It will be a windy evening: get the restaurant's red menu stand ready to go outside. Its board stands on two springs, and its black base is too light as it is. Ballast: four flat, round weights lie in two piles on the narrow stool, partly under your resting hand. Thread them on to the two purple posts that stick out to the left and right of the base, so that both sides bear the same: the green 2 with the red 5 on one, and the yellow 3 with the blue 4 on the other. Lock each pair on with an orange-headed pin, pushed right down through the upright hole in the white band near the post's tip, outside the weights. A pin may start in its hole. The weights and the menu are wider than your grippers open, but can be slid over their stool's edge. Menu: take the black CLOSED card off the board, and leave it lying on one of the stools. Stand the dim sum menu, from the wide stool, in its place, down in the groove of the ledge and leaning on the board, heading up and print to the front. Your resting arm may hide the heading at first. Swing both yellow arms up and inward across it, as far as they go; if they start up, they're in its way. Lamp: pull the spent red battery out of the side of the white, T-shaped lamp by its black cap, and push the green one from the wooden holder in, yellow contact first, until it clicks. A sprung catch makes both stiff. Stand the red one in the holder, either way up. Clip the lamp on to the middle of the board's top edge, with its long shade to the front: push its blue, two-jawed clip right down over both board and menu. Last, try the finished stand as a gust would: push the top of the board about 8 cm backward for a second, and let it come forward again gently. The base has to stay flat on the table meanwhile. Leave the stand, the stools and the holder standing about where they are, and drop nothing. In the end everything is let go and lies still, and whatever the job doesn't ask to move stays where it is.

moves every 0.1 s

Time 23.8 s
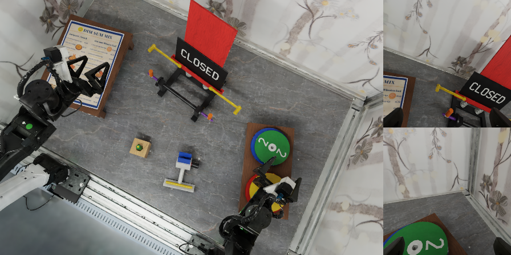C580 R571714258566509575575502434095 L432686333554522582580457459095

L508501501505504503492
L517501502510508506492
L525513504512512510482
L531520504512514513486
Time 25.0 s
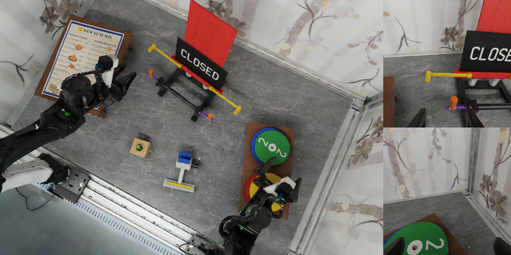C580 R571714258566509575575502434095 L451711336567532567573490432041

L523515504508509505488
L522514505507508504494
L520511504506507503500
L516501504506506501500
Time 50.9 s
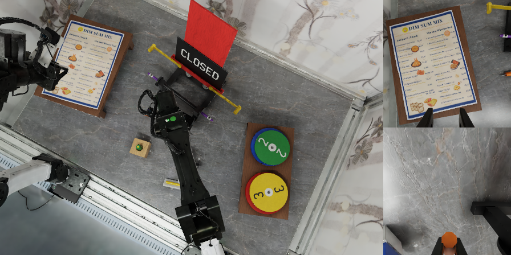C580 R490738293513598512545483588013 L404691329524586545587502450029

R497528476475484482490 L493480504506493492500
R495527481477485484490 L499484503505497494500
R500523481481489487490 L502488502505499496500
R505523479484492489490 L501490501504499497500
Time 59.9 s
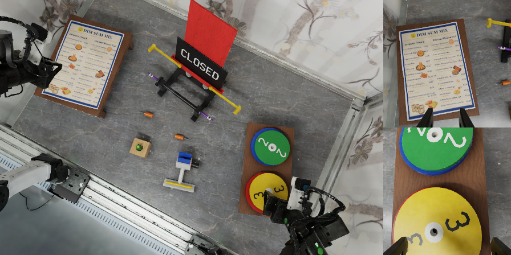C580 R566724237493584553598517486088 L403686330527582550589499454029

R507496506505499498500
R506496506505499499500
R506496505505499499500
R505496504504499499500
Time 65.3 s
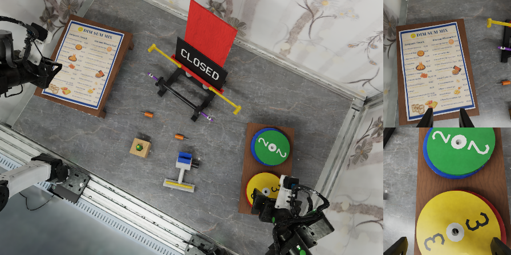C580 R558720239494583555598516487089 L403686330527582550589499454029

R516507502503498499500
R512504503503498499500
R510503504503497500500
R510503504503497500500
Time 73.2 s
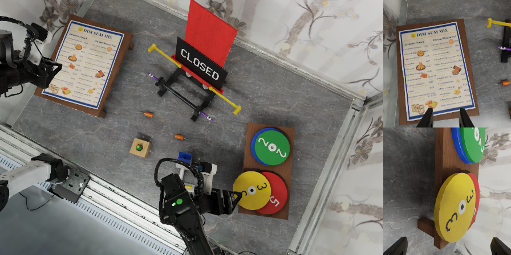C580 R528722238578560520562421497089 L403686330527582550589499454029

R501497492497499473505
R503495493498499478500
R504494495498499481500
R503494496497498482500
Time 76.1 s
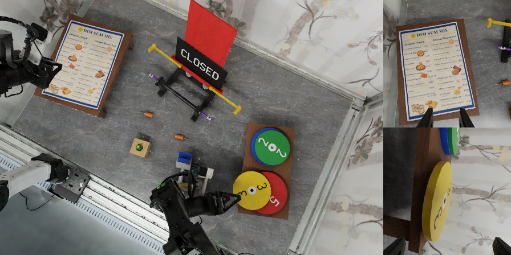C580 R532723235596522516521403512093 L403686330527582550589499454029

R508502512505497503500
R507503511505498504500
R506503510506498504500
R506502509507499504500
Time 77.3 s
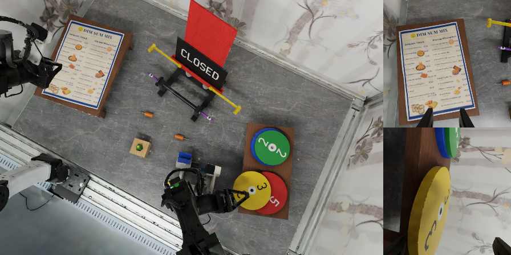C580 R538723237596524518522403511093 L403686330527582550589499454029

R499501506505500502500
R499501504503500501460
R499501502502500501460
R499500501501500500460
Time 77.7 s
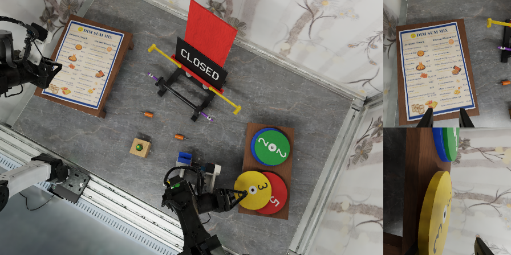C580 R537724238595525519524403507050 L403686330527582550589499454029

R500499501500500500460
R500499500499500500460
R500499500499500499474
R500499500499500500490
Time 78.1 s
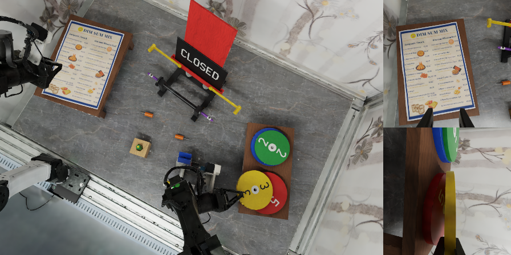C580 R537724238595525519524403507010 L403686330527582550589499454029

R500499500500500500491
R500500500500500500491
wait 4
R499488499499501501491
R499477499498501502491
R494470507505502508491
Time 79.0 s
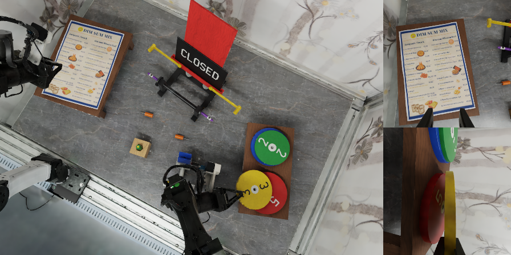C580 R537721239594527518527404505010 L403686330527582550589499454029

R490467514510502511491
R487474519512502514491
R486482520512502516491
R486488521512502517491
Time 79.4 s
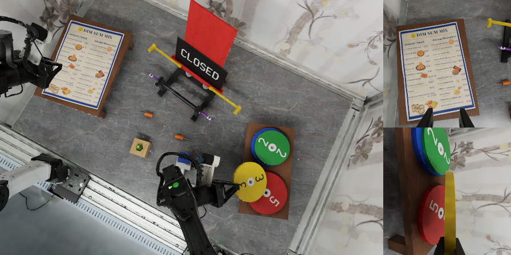C580 R533714244590538520540409492010 L403686330527582550589499454029

R484491523515502519491
R482491527517502520491
R480491529519502521491
R480491532520502521491
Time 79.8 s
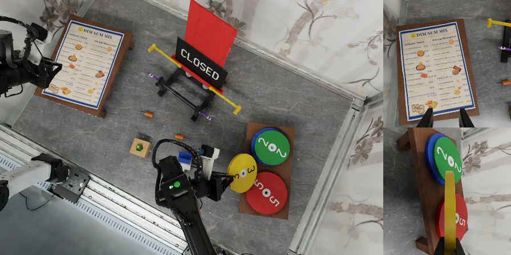C580 R528712251581554523558422477010 L403686330527582550589499454029

R479491533521503522491
R479491535522503523491
R478491536522504523491
R478493537523505523491
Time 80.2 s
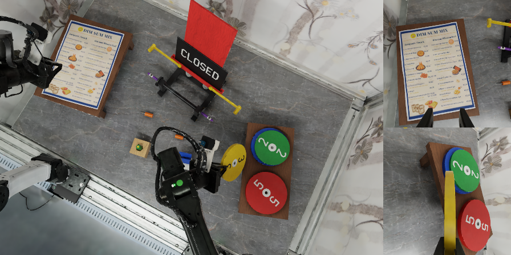C580 R522712259569566528572440465010 L403686330527582550589499454029

R477493539524505524491
R476496540524506525491
R476497542524506525491
R474497545525506526491
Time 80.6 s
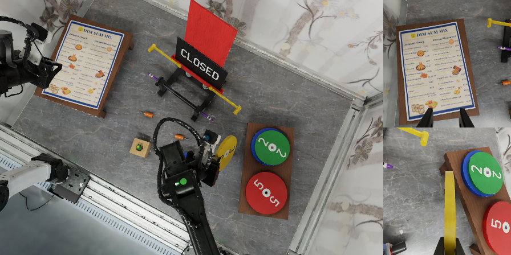C580 R518713265558574534579458455010 L403686330527582550589499454029

R473498548526506526491
R475499551525505525491
R477499554525504524491
R486507551521504518491
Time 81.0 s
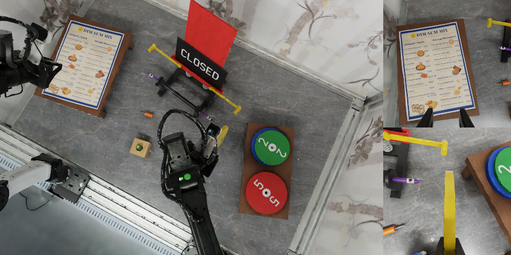C580 R513717275543579542582484445010 L403686330527582550589499454029

R492513546517503513491
R497516540513502508491
R498515534510501506491
R497508531510501505491
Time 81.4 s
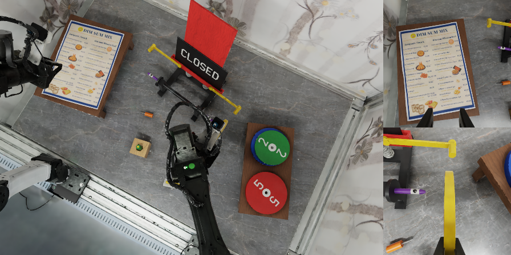C580 R514724281541581543581490442010 L403686330527582550589499454029

R496503529511500504491
R496501528511500504491
R497500526511499503491
R497501525510499503491
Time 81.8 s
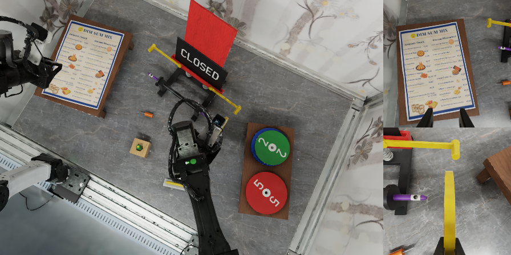C580 R515727283540581543580492441010 L403686330527582550589499454029

R497501524510499502491
R497501524509499502491
R497501524509499502491
R497499522509499502491
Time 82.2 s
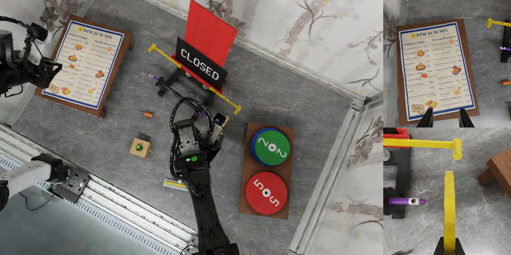C580 R516730285540581542580491441010 L403686330527582550589499454029

R496496521510499502491
R495493520510498502491
R495493519510498502491
R495493518509499502491
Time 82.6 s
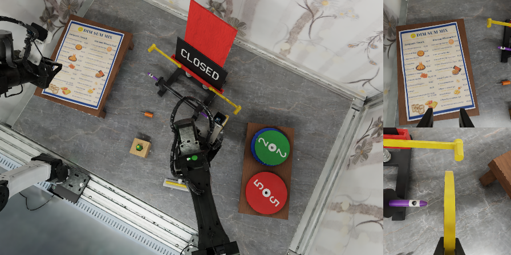C580 R516730286540581543580492441010 L403686330527582550589499454029

R495493518509499503491
R495493517509499502491
R496493516508499502491
R497495512507500502491
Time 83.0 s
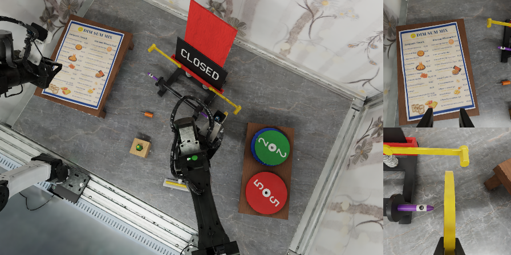C580 R515729288539579547581496441010 L403686330527582550589499454029

R498496509505500501491
R499498505
R499499502
hold
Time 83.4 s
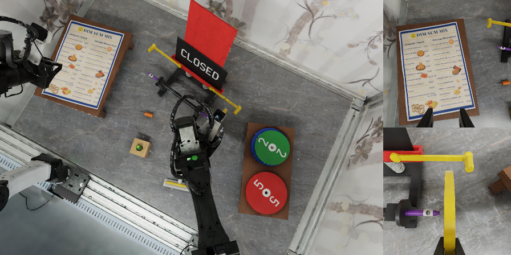C580 R515729290538578550581498441010 L403686330527582550589499454029

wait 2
R498500500
R496500501
R495500502
R495499503500501501491
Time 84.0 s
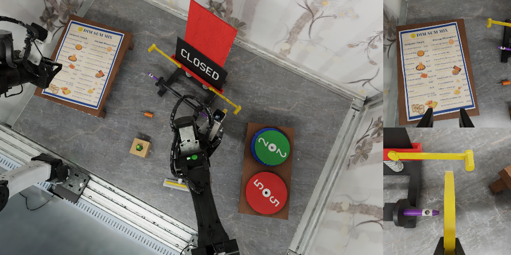C580 R515729290538578549581498441010 L403686330527582550589499454029

R495497503
R495495503
R495493503
R495493503
R495493503
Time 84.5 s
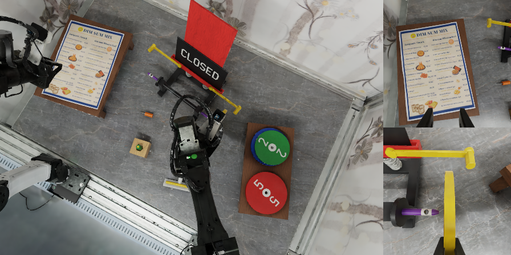C580 R515731290538579549581497441010 L403686330527582550589499454029

R496493503
R495493504
R496495504
R496498503
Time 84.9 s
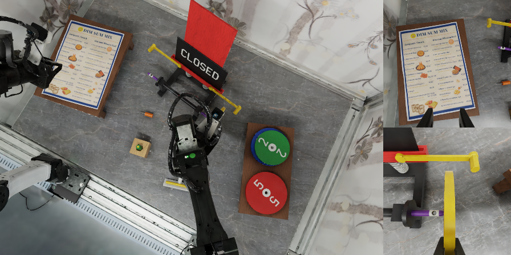C580 R513729292537578550581499441010 L403686330527582550589499454029

R496501502
R497501501
R497500502
R497499502
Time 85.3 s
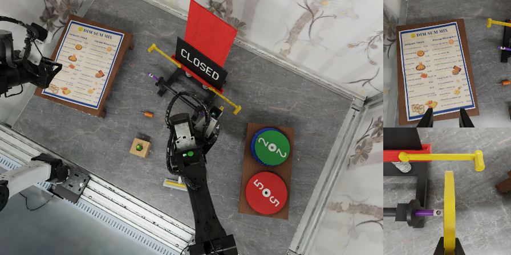C580 R512729293537578550581500441010 L403686330527582550589499454029

R497499502
hold
hold
hold
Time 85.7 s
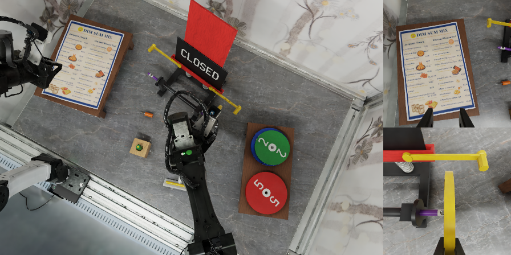C580 R511729293537578550581500441010 L403686330527582550589499454029

hold
R497500502
R494500504
R490500507
R489500508
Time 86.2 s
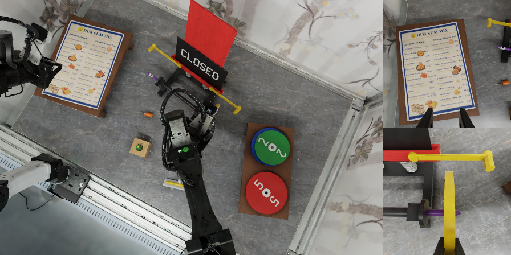C580 R508729295537578550581499441010 L403686330527582550589499454029

R491500507
R493500505
R495500504
R496500504
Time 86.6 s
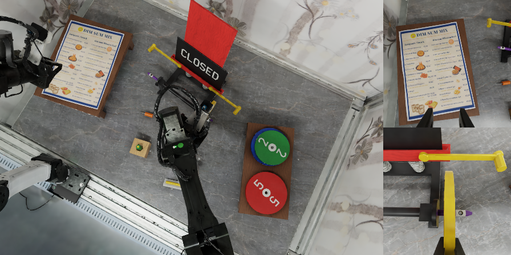C580 R505729298537578550581500441010 L403686330527582550589499454029

R495500504
R495500504
R497499503
hold
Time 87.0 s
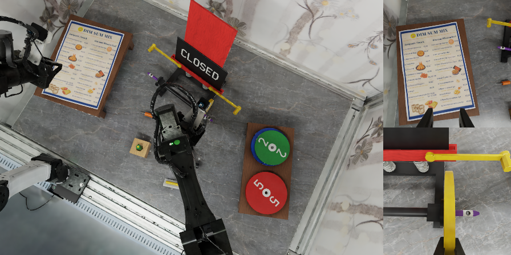C580 R503729299537579550581499441010 L403686330527582550589499454029

hold
hold
hold
R501500500500501499514
R501500500500501499514
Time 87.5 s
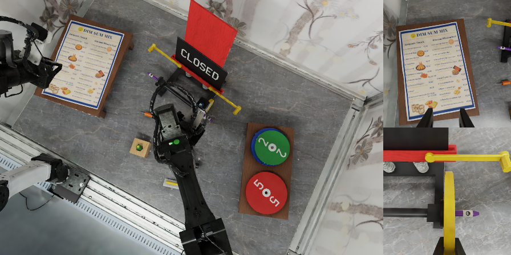C580 R503728300538578550580499440017 L403686330527582550589499454029

R501500500500500499512
R500506496
R500510494497499501500
R500510494496499501500
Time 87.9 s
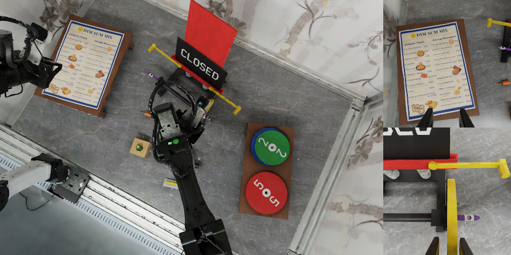C580 R503726301539576552580500440022 L403686330527582550589499454029

R500509494497499501500
R500508495497499501500
R499507496497499501500
R499503498
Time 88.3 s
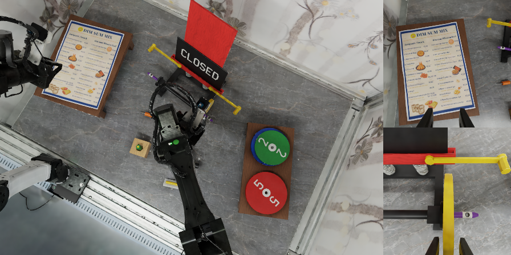C580 R503728299539577550580499440022 L403686330527582550589499454029

hold
hold
hold
hold
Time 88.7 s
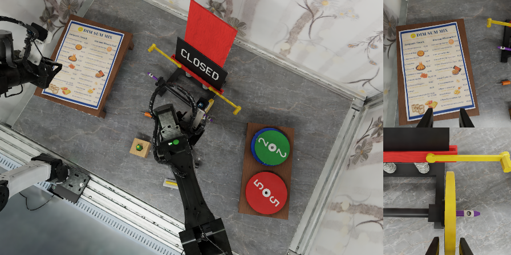C580 R503729299538578550580499441022 L403686330527582550589499454029

hold
hold
hold
R495490494
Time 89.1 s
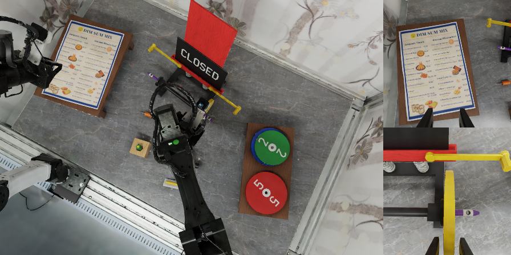C580 R503729299538578550580499441022 L403686330527582550589499454029

R490481488
R499471480501498501506
R509460476503496502506
R526463479504494503514
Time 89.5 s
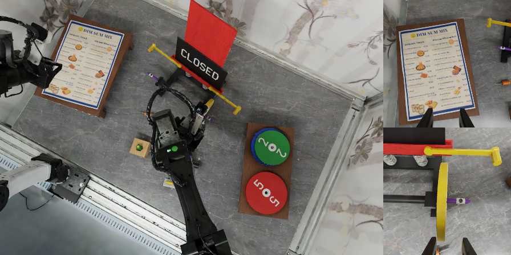C580 R503723293536579550582499443030 L403686330527582550589499454029

R538476483502492503511
R544491489500490502506
R528497496500491501500
R522494499502488502510
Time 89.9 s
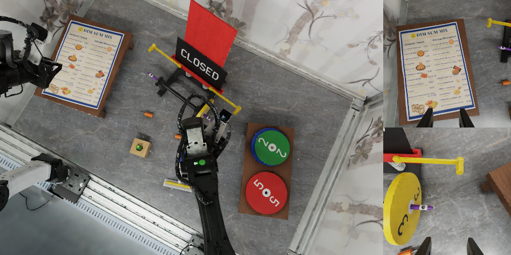C580 R517721287532581548584499446041 L403686330527582550589499454029

R523489500504487503510
R533488497505486503506
R527486501506489502500
R523487502505487502511
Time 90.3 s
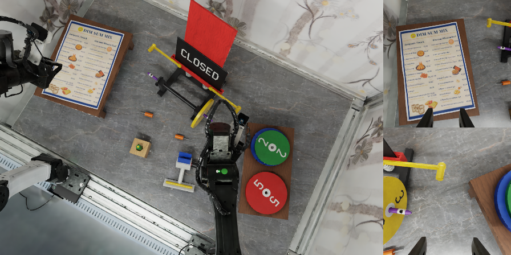C580 R528721284526583550587502452051 L403686330527582550589499454029

R523488502505485502510
R532489498504485503505
R525488499505488501500
R522487500505487501511
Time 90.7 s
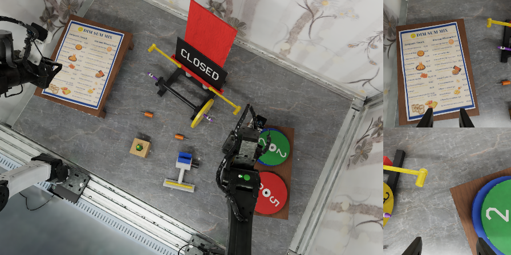C580 R540720282520584551591504458061 L403686330527582550589499454029

R523489499505485502511
R533489497505485502506
R526488498505488501500
R521488500504486501510
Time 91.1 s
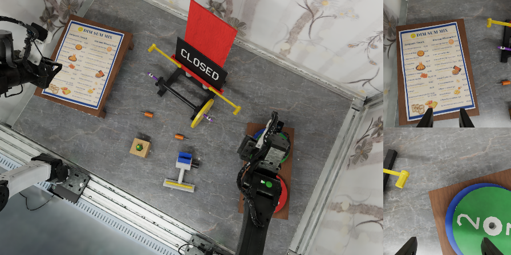C580 R551720278514584553593507464071 L403686330527582550589499454029

R522487501504484501510
R533487499504484502506
R526491500503487501500
R522496500502486502510
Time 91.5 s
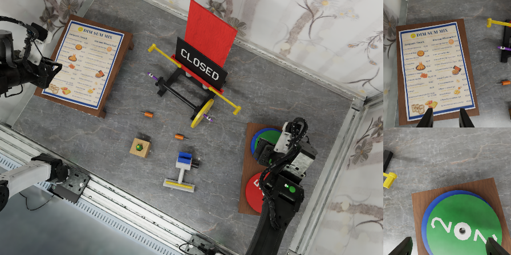C580 R562718276508583555596509472081 L403686330527582550589499454029

R518498500502485502510
R522498500503486503505
R523498498503488502500
R513497501503489501500
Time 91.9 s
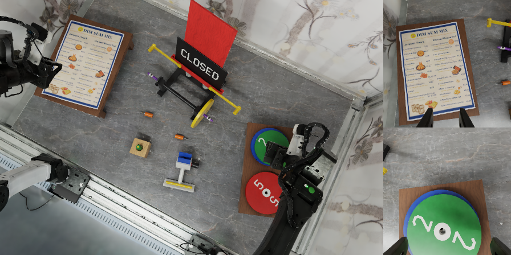C580 R569720274502584555597512479088 L403686330527582550589499454029

R504500504503490501500
R500503505503492501500
R501505505503494501500
R502506504503496501500
